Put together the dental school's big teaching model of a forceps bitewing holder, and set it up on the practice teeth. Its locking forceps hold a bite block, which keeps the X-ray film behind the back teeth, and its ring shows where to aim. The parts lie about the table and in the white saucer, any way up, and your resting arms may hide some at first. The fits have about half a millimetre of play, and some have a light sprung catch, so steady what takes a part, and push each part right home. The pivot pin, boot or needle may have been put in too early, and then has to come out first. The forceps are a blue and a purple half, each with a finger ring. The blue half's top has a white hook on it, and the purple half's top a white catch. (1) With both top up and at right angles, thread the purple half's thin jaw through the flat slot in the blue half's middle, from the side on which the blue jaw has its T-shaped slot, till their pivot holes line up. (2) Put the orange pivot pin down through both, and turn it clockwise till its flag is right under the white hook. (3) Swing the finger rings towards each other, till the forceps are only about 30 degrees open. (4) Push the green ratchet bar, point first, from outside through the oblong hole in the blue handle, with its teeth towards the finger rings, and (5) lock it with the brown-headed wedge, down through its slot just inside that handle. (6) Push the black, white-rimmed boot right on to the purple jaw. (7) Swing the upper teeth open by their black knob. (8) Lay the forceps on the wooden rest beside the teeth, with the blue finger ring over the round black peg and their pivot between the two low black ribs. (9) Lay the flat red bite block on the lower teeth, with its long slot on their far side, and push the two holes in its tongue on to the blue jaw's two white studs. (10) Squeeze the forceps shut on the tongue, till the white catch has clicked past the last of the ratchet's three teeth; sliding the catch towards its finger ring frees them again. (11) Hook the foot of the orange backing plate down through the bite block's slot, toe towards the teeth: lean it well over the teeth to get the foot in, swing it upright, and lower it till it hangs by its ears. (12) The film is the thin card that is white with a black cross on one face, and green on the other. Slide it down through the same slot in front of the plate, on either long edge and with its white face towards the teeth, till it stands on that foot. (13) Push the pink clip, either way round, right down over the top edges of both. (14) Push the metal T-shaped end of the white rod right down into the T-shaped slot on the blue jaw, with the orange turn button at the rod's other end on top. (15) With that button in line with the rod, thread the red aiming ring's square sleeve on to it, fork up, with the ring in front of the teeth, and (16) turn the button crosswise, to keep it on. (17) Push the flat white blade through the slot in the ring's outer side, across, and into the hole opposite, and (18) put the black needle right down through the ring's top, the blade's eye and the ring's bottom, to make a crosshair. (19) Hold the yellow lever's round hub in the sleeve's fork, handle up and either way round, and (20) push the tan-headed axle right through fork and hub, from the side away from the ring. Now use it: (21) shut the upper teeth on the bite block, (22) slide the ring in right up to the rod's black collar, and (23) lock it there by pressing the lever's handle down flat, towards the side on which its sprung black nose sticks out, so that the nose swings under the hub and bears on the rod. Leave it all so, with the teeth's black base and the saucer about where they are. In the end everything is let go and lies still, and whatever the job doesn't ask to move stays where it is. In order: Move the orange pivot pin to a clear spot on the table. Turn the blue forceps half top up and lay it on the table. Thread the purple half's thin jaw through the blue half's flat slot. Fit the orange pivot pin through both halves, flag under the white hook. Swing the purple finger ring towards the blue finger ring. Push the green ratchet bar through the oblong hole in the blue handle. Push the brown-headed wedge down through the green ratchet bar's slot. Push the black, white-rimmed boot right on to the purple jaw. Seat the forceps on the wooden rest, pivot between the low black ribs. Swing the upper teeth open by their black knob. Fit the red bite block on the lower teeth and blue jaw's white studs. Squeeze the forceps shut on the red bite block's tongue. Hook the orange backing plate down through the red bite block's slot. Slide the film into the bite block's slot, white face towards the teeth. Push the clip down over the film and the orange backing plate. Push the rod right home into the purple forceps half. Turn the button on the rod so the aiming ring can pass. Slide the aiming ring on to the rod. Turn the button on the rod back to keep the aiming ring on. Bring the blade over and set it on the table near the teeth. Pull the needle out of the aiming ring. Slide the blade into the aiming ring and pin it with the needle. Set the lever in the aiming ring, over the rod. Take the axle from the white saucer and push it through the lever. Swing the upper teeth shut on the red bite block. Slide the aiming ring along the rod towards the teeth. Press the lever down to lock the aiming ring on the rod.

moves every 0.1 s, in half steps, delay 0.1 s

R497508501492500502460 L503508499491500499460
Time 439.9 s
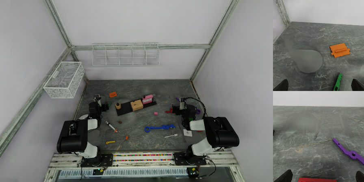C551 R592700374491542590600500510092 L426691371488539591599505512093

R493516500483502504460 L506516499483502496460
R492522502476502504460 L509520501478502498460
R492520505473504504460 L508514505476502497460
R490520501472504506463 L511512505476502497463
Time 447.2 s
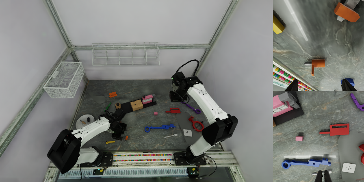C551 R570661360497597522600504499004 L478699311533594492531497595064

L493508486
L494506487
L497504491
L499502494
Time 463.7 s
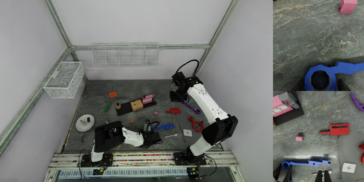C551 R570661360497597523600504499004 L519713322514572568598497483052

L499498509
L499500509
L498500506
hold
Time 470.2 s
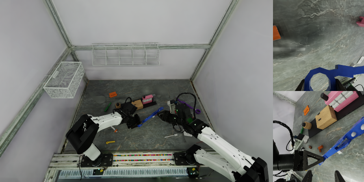C551 R542674337434555551567574508033 L504699331559581504576443530042

L556418493458506447490
L556414493459506445490
L552410493459508445490
L549406494460510444490
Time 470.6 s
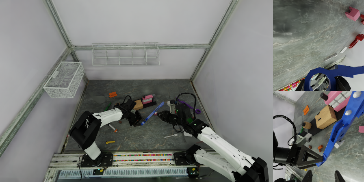C551 R542674337434555551567574508033 L509693332573568490564438545042

L547404497463514443490
L543402496464516441490
L537406495471516446490
L529412492477516450490
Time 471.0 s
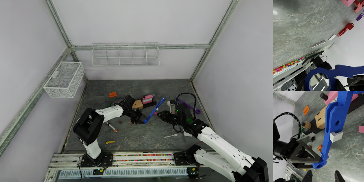C551 R542674337434555551567574508033 L513687333584550477553437557042

L523414493484516454490
L521416497487516454490
L515432495487516454490
L510446492484518454490
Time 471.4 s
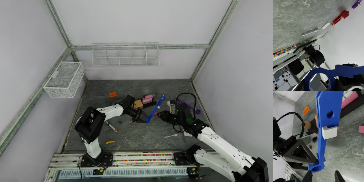C551 R542674337434555551567574508033 L515683334589535470546437562042

L503470481487518461490
L495488471490516467490
L493494470494514472490
L495488475498514473490
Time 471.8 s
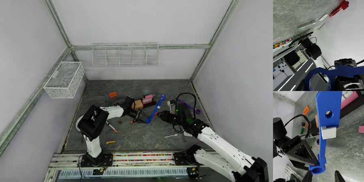C551 R542674337434555551567574508033 L515686331591524465542439567042

L497478482502512475490
L496476483502512478490
L496478481501512479490
L496482481500512481490
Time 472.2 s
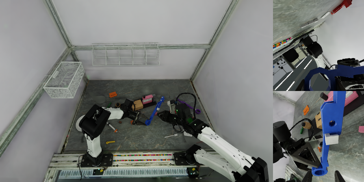C551 R542674337434555551567574508033 L515688331591521464540438567042

L494486480499510483490
L492486478499510483490
L494482480502510482490
L496476483502510482490
